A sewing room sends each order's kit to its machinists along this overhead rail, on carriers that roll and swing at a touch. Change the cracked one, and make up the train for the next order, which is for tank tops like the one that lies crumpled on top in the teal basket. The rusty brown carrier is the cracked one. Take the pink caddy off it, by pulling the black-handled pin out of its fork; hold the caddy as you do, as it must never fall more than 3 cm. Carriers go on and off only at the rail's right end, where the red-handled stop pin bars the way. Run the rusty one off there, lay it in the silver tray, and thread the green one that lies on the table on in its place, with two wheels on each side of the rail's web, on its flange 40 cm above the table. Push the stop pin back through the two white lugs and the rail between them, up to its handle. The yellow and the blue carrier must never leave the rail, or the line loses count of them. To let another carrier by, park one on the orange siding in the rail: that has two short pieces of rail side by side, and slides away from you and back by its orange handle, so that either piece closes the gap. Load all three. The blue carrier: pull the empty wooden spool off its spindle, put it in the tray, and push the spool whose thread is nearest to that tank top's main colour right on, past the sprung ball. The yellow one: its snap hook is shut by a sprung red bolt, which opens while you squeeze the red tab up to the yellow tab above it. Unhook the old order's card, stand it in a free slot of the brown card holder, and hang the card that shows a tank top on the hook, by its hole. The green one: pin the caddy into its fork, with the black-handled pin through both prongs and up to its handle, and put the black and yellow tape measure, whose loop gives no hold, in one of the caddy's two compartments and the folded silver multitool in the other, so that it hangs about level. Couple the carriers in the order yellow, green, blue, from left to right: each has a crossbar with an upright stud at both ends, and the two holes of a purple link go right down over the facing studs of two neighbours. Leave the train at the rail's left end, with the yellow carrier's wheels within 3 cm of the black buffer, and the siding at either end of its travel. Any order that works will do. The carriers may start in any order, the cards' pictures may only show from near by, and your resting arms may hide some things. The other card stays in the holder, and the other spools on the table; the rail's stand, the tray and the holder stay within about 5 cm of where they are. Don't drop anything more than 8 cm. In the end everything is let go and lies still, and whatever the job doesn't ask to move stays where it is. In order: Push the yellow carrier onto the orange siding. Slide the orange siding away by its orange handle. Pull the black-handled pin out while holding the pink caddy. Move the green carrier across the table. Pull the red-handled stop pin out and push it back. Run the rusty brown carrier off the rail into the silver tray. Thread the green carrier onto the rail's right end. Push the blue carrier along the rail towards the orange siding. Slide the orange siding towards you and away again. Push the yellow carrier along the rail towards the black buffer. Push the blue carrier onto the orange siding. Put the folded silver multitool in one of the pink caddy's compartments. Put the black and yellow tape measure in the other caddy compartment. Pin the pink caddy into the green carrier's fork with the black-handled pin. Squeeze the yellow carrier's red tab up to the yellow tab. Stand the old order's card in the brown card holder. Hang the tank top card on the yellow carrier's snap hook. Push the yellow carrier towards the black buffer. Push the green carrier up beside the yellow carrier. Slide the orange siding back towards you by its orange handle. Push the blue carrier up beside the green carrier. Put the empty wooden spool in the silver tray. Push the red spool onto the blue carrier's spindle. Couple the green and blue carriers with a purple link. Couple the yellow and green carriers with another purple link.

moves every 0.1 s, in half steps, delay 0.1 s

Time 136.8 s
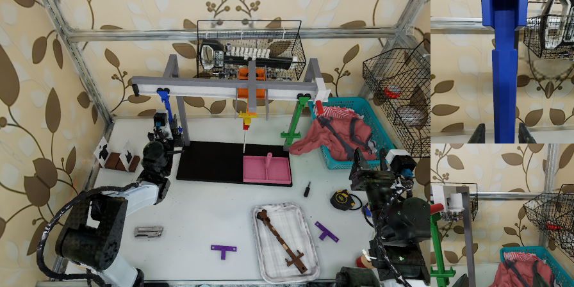C550 R590630353505482598600501495055 L456649404504485599600498496024

L537504502500504500495
L552502501
L574500497
L581500496
